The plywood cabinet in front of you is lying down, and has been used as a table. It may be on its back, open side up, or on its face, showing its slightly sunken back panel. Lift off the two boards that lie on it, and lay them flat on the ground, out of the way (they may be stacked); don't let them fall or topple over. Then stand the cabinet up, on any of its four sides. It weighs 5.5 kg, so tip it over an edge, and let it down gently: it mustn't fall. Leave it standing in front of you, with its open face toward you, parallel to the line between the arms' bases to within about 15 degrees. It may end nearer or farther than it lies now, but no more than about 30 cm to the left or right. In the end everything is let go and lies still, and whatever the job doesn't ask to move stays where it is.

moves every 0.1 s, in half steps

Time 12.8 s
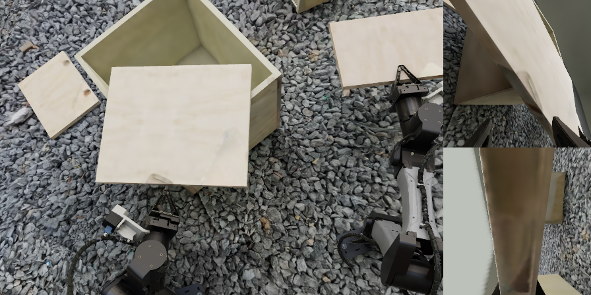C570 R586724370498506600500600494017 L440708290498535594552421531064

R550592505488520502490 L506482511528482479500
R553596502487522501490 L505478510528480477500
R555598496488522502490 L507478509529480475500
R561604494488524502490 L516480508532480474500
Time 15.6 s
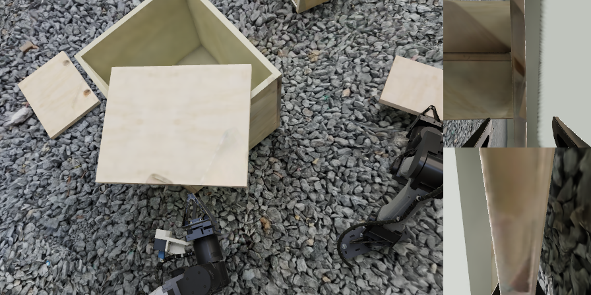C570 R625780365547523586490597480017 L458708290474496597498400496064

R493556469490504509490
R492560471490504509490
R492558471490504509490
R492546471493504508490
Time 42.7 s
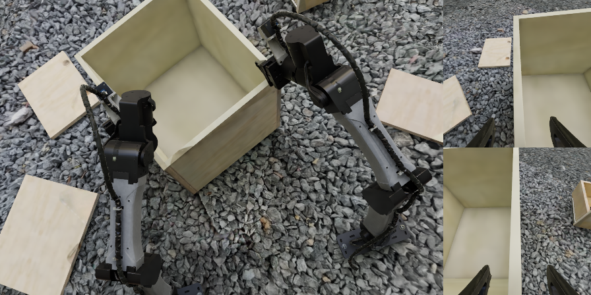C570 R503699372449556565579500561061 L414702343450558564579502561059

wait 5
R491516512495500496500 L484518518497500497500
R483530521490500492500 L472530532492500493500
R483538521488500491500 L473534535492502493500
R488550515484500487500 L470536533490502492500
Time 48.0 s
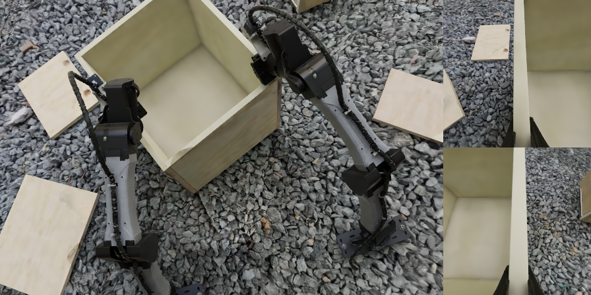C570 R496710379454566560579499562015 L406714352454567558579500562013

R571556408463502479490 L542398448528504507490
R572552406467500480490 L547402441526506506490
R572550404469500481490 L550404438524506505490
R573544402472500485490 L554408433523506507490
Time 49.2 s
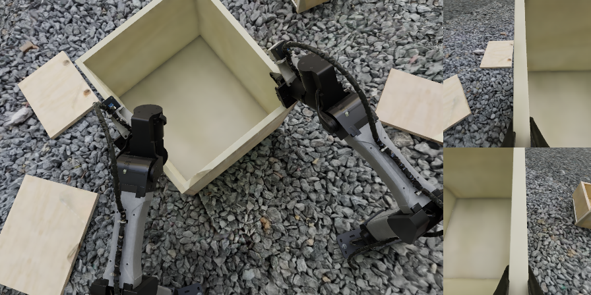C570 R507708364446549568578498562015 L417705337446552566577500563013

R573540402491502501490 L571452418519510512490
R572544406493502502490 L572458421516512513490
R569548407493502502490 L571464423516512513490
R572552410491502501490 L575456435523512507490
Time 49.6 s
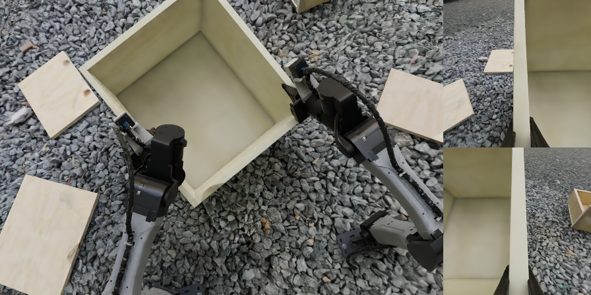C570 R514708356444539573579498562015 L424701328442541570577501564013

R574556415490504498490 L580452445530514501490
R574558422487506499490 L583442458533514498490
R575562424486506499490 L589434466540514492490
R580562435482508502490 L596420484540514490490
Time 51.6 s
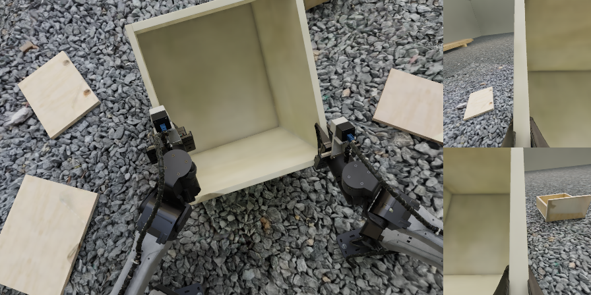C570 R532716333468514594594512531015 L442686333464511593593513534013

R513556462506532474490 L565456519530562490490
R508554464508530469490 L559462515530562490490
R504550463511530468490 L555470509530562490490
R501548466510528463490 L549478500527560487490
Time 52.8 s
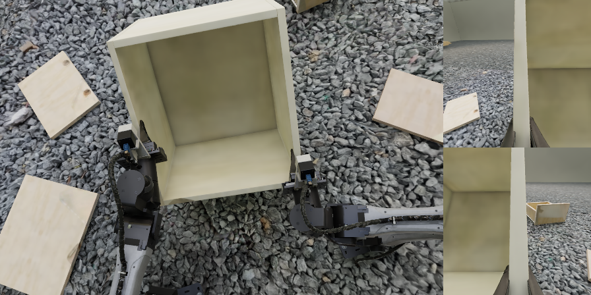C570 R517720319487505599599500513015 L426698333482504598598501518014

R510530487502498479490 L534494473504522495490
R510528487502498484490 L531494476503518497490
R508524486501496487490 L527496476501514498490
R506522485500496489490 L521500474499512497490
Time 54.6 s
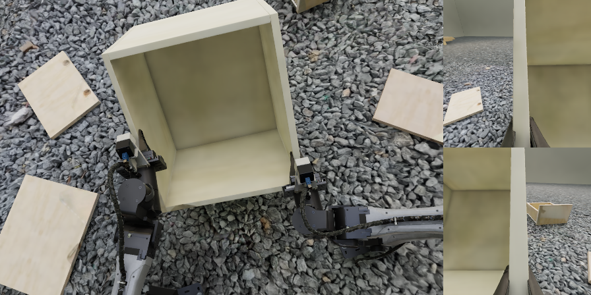C570 R517721318484505599599498516015 L425700328480506598598500521014

R499510491 L506502491
R498510493 L504502495
R498508495 L503502497
R497506497
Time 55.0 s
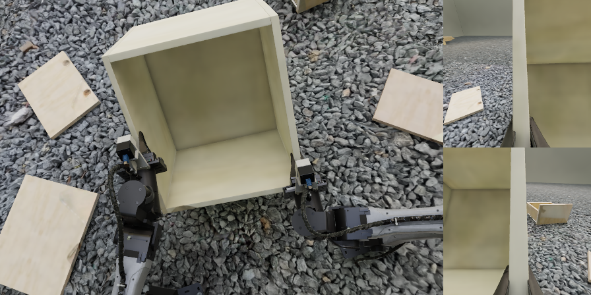C570 R517721317483505599599498517015 L425700327480507598598500520014

R497506497
R496506499
R496506499
R496506499
R496506499
R496504499
R496504499
R496504499
R496504499
R496504499500496500525
R496504499500496500525
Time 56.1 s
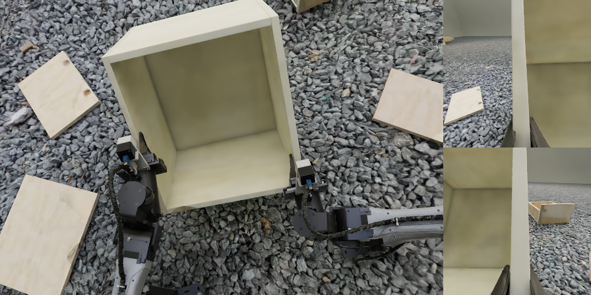C570 R516722316480506598598498520029 L425700327480507598598501520014

R498504499500498500520
R509496510503508499500
R511494511503510499500
R510494508503508499500
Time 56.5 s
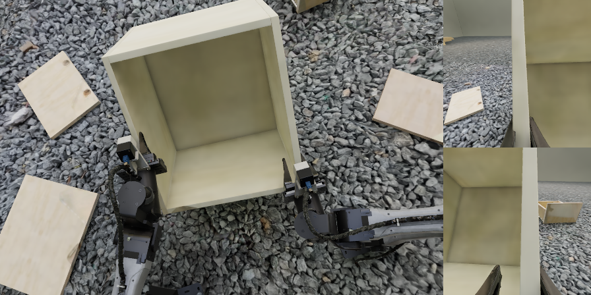C570 R515722315477506597597499523039 L425700327480507598598501520014

R506468528501508496500
R501442546501508496500
R494420560
R483410560
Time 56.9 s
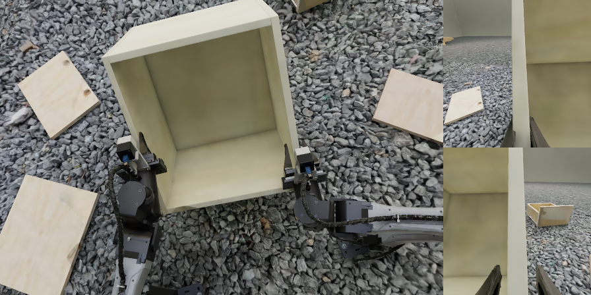C570 R516715323484505599599500516039 L425700327480507598598501520014

R477418560501492498500
R473422558500490496500
R473426558500490494500
R473426558500490494500
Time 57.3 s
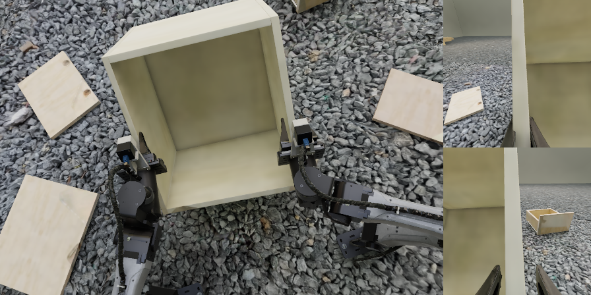C570 R514702334485504599599502515039 L425700327480507598598501520014

R477452536498490493500
R482478514498490493500
R487496499498490493500
R490500498498492493500
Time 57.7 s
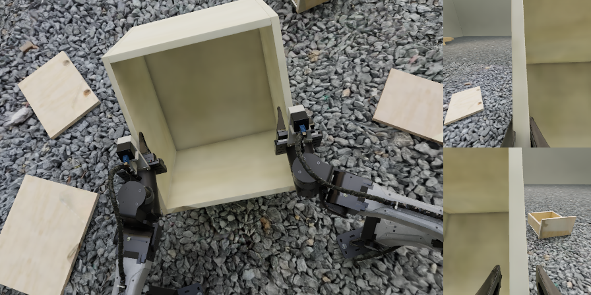C570 R513698338483505598599501517039 L425700327480507598598501520014

R494498500498494495500
R496496499
R498494499
R500492500
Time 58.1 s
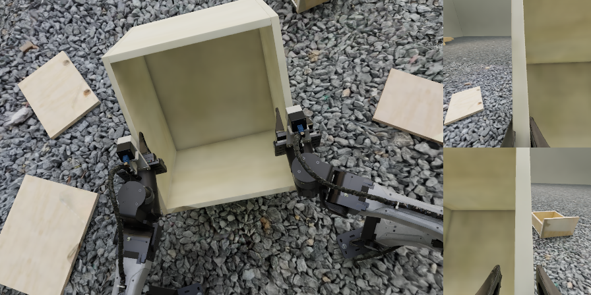C570 R512698337480506598598499520039 L425700327480507598598501520014

R500494500
hold
hold
hold
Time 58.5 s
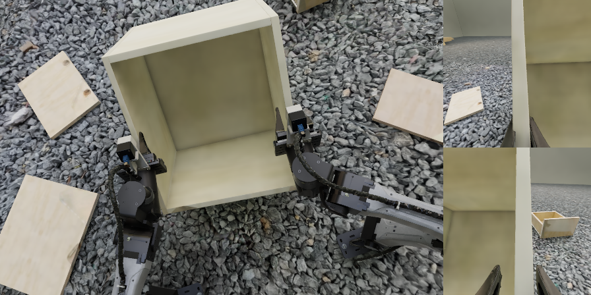C570 R512697337480506598598499520039 L425700327480507598598501520014

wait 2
R504500506
R506500511
R506500513
R502500507502498501462
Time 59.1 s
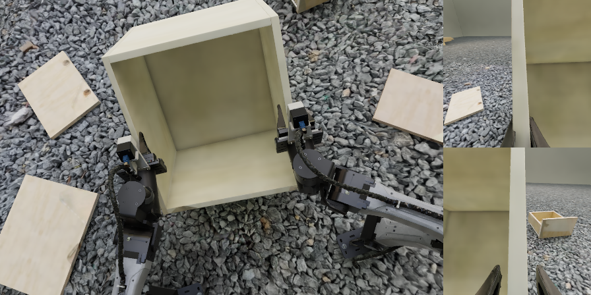C570 R513697339481506598598498519028 L425700327480507598598501520014

R497500501502498501462
R498500499501498503484
R500500500501500503486
R498500499501500503486
R498500499501500503486
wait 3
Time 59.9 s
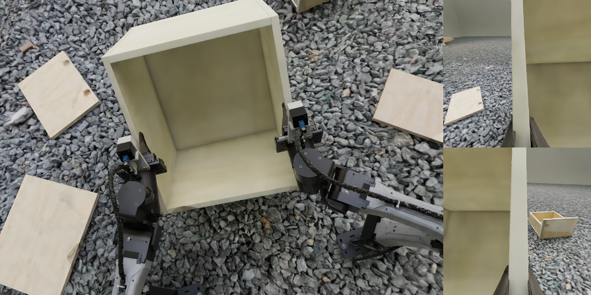C570 R513697339481506598598498519015 L425700327481507598598501519014

hold
R487488495503492508490 L487504495498494499490
R474478490505484515490 L475508486496486500490
R462462483508478518490 L459512478496480499490
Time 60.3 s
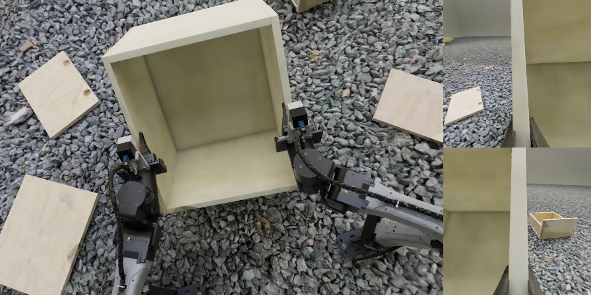C570 R513697339481506598598498519015 L425700327481507598598501519014

R449444478510474523490 L443514469494474498490
R433430469511470521490 L427518461493470495490
R417414461513468522490 L415520454495470491490
R406406461512466518490 L410522450494470487490
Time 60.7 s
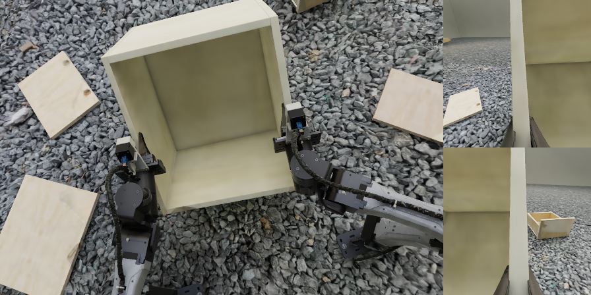C570 R512697338484505599599497516015 L424700327483506598599500517014

R399400462514462514490 L406524444496466483490
R402402470514458514490 L409526441494462483490
R406412476512456513490 L418528440493460484490
R410418482512454513490 L427528441493458486490
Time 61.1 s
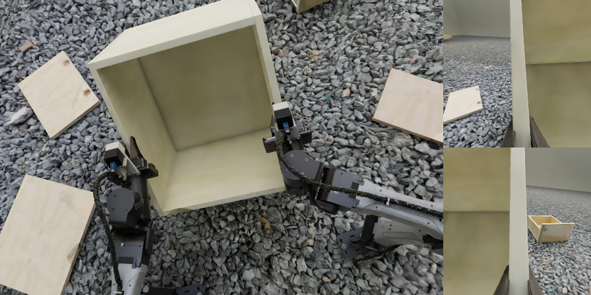C570 R507692338483505598598491518015 L420701325481505598598495519014

R411420486513450511490 L430528438493456486490
R416426495512446513490 L440530435492452488490
R423432504512442513490 L445530433491446490490
R428440508512438513490 L451530433490444494490
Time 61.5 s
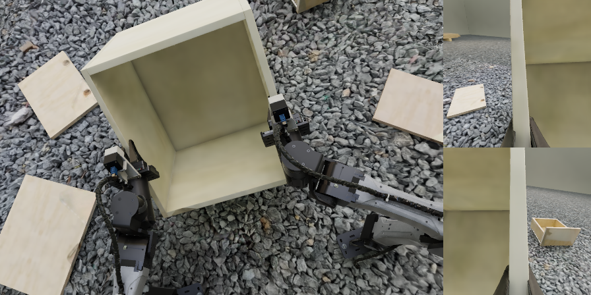C570 R505691342476505597596489525015 L420701323474504596596492526014

R430442509513436511490 L455530433490442494490
R428446508513436511490 L457530434489442496490
R427448506515436512490 L459530434488442497490
R428450504515436510490 L461528435487442499490
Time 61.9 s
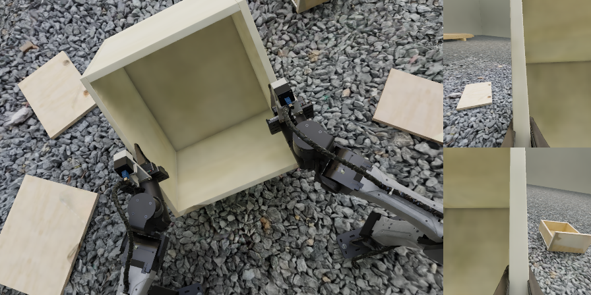C570 R505691349466506594593489535015 L422702320464503593593492536014

R428452504515436510490 L460528437487442499490
R431456505515436512490 L466526439486440503490
R434462504516436513490 L469522443487440506490
R437466501516438513490 L470522445486440507490
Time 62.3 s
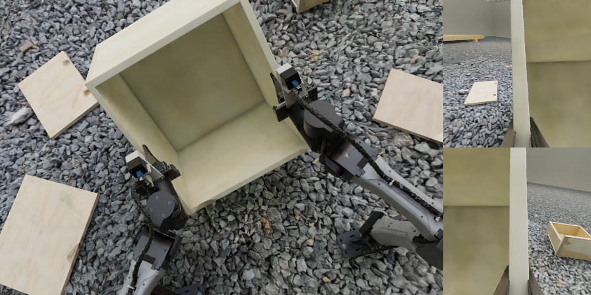C570 R507693358455507589588491546015 L428702319454503589588492546013

R439466495516440515490 L470522445486440509490
R445472491515442517490 L474520447484442513490
R451476489515442517490 L476518447483440515490
R453478482514444518490 L473518449483442517490
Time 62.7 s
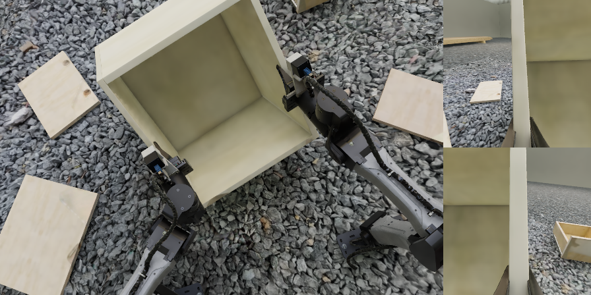C570 R511698365448507585585496552015 L435702321448503585585497552013

R453476477516444519490 L471516448482442519490
R460476471514456514490 L470516451486454514490
R468480472511466511490 L473514459487464510490
R477488476507474509490 L476512473487474510490
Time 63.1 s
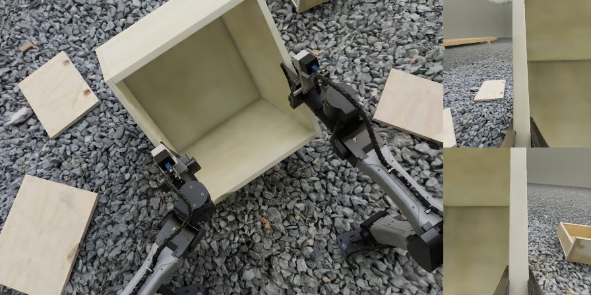C570 R513700367445505583583498556015 L438702320444503583583498556013

R480492479505478509490 L478512479488478508490
R488498480502484507490 L482512484491482507490
R490502481499488504490 L487510490491488507490
R494506483497490503490 L490510494491490507490
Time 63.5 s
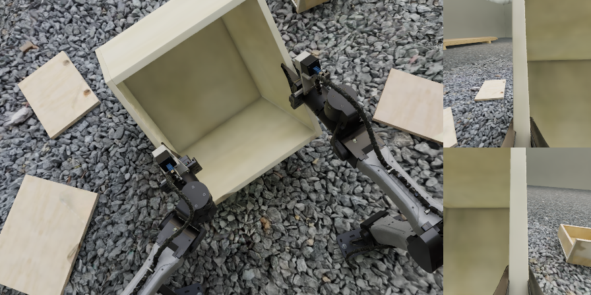C570 R513700366444503583583498556015 L438702320444503583583498556013

R500510485495492502490 L493510497491494505490
R503512486494496500490 L496510499491496505490
R509516488492498499490 L499510502492498503490
R513520490490502498490 L503508503492502503490
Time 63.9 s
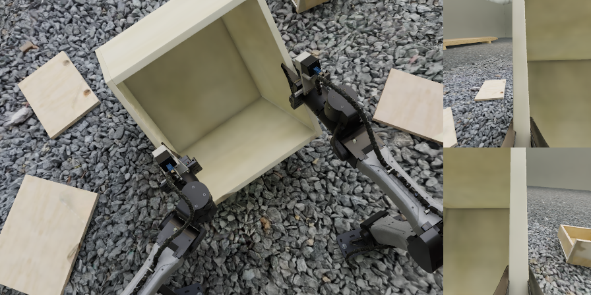C570 R513700366444502583583498556015 L438702320444503583583498556013

R514520491490502498490 L505508504492502503490
R514520491490502498490 L505508504492502503490
R514520491490502498490 L504508506492502503490
R514522491490502498490 L504508506492502503490
R514520491490502498490 L504508506492502503490
R514520491490502498490 L504508506492502503490
R514520491490502498490 L504508506492502503490
R514520491490502498490 L504508506492502503490
R514520491490502498490 L504508506492502503490
R514520491490502498490 L504508506492502503490
R514520491490502498490 L504508506492502503490
R514520491490502498490 L504508506492502503490
R514520491488502497490 L504508506492502503490
R513520490488502497490 L504508506492502503490
R523514501488506497490 L513490510499506497490
R532510511486510497490 L523472511505510493490
R548512515484514496490 L536454517511516489490
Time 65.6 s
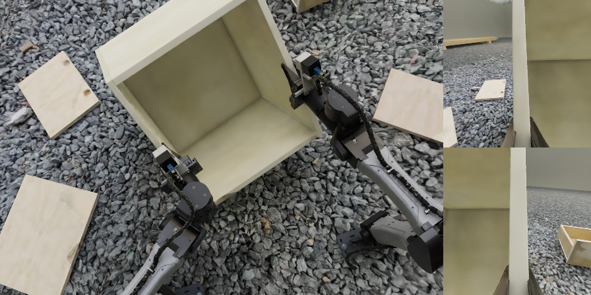C570 R513700367444502583583498556015 L439702320444503583583499556013

R565514519484520498490 L549438524517520485490
R581516523480524501490 L562424529516524487490
R593518526480526503490 L571414532517526485490
R592520523479526505490 L571416537515526489490
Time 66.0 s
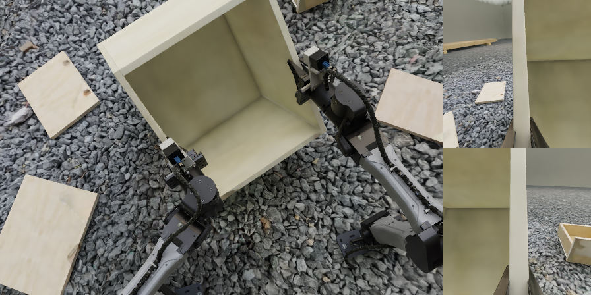C570 R518700369445502583583503555015 L443698322444503583583504556013

R587522519479526505490 L567422537513528488490
R579522512480528503490 L557430535513530488490
R575522506482530502490 L551436535513532488490
R571524500482532502490 L543438538515536489490
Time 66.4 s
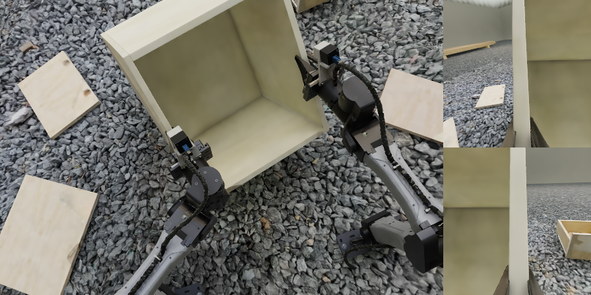C570 R522700371446503584584508553015 L446693326446502584584509554013

R571524496482536502490 L541438544514540491490
R563524488483542500490 L530444549514544491490
R557524482484546498490 L520450549516548491490
R551524475485548494490 L513458550516552491490
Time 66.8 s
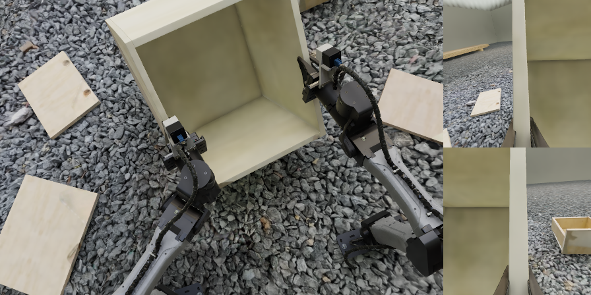C570 R523701370453503588588512546015 L444691331453502588588512547013

R546524471486550492490 L511462547516552491490
R541524467487550490490 L507472542517554490490
R537524465488550487490 L506480535518554488490
R537524467489550485490 L508486529516552487490
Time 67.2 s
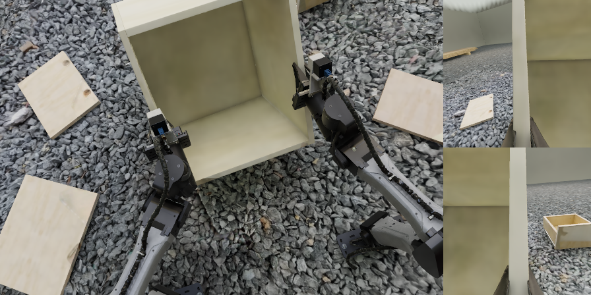C570 R520701366465503594593511535015 L437692337464501593593511535013

R538524468490550483490 L514486525516550487490
R537522472491548479490 L514492518515548484490
R532522474492548476490 L511500511516548482490
R530520478493546474490 L511504504514546480490
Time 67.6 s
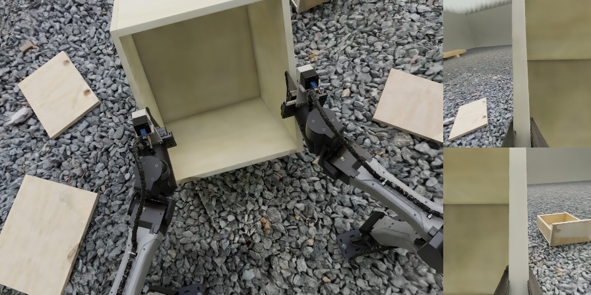C570 R516701361473503596596509527015 L430694340472499596596509528013

R531518482492544471490 L513506499515544478490
R524516488492532476490 L512510492510530480490
R521514491494522478490 L514512486505522483490
R520512493494514483490 L516510487501514486490
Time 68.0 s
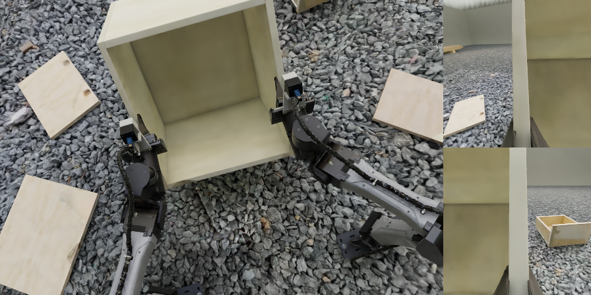C570 R509702358475503597597503525015 L423700339474499597597503526013

R522512494493512486490 L519506490500514489490
R517510494494508489490 L516506493499508491490
R513510494493506491490 L512508492497506492490
R509510493493502491490 L507510492494502493490
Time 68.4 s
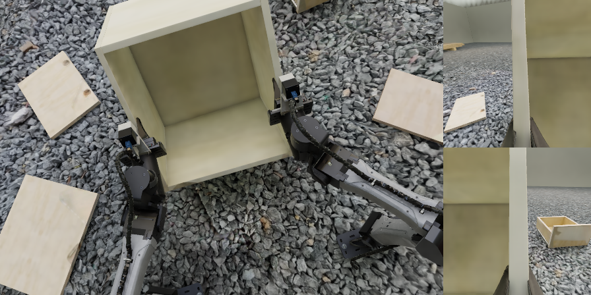C570 R508702358473502596596500527015 L422702337473501596596501527013

R507508494494500493490 L506512491493500495490
R505508493494498493490 L503512493493500495490
R501508492493496495490 L498514493493498497490
R497506490493494497490 L497514492493496497490
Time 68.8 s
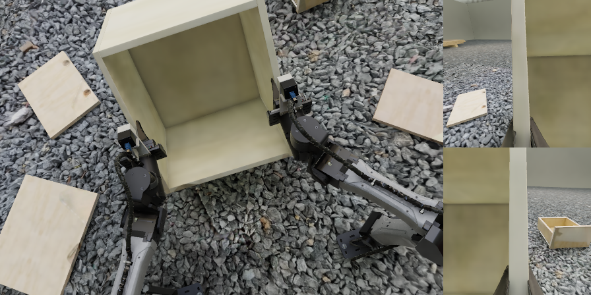C570 R507702358472502596596499528015 L422703335471503596596500529013

R495506491493494497490 L494514493492494499490
R498506493494496498490 L495512496494496500490
R501506492494496500490 L496510499496496500490
R503506493494498500490 L498508499
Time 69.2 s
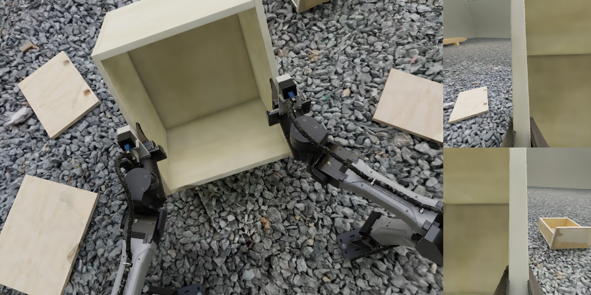C570 R507702358471502596596498529015 L421704335470504595595499530013

R503506493494498500490 L497506501
R505506493494498500490 L499506502
R505506493494498500490 L499506502
R505506493494498500490 L499506502
R503506493494498500490 L497506501
R503506493494498500490 L497506501
R505506493494498500490 L499506502
R505506493494498500490 L499506502
R505506493494498500490 L499506502
R505506493494498500490 L497506501
R504506491494498500490 L501506496
R503508488494498500490 L504506489
R507512481494498500490 L505510481
R510516474494498500490 L508514473
R514520465 L511518466
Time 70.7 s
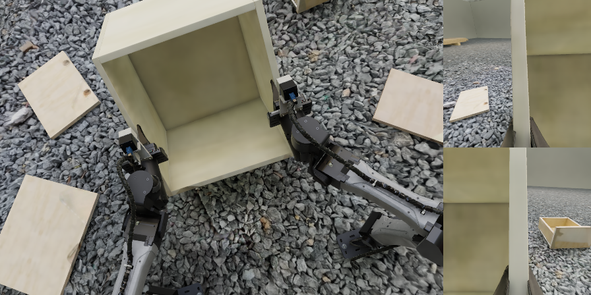C570 R507702356470503595595498530015 L422705333469503595595499531013

R514524458 L511520461
R516528455 L512524459
R517530451 L512526458
R518534449 L513528456
